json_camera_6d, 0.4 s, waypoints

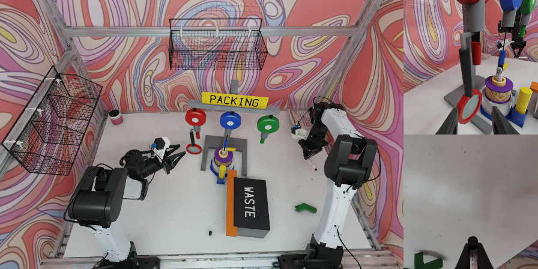R 452 96 951, 1 74 67, 92 -27 29, 9. L -83 61 852, 83 -43 36, 56 64 -52, 37. Camera 872, 0 -63 -78
{"right": {"position": [0.452, 0.096, 0.951], "rotation": [-0.394, -0.612, 0.686, 0.919, -0.267, 0.290], "gripper": 0.009}, "left": {"position": [-0.083, 0.061, 0.852], "rotation": [0.004, -0.637, -0.771, 0.565, 0.638, -0.524], "gripper": 0.037}}

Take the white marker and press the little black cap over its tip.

{"right": {"position": [0.365, 0.139, 0.846], "rotation": [-0.573, -0.783, 0.244, 0.691, -0.301, 0.656], "gripper": 0.000}, "left": {"position": [-0.046, 0.146, 0.775], "rotation": [0.053, -0.658, -0.751, 0.247, 0.737, -0.628], "gripper": 0.038}}
